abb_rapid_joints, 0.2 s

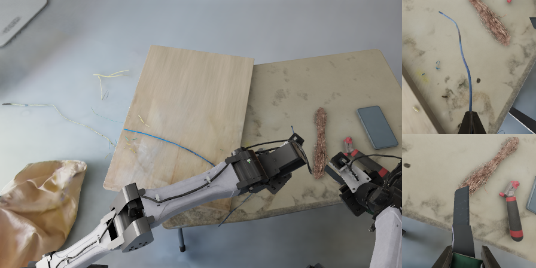R joints -35 69 45 -40 -18 -73, 257 -422 117, 51 2 -86, 57 -76 32, 31. L joints -64 145 141 -54 -11 -18, 293 -227 115, 40 -37 -84, -70 -72 -1, 2. Camera -5 -47 904, 45 2 -89, 5 -100 0
T_ROB_R: MoveAbsJ [-35.5,69.0,44.6,-39.8,-17.9,-72.6], vmax, fine, tool0;
T_ROB_R: g_MoveTo 31.0;
T_ROB_L: MoveAbsJ [-64.3,144.7,140.6,-54.0,-11.1,-17.8], vmax, fine, tool0;
T_ROB_L: g_MoveTo 1.6;

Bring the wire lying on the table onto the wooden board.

T_ROB_R: g_MoveTo 0.0;
T_ROB_L: MoveAbsJ [-63.9,141.5,135.5,-50.7,-10.2,-16.3], vmax, fine, tool0;
T_ROB_L: g_MoveTo 0.0;
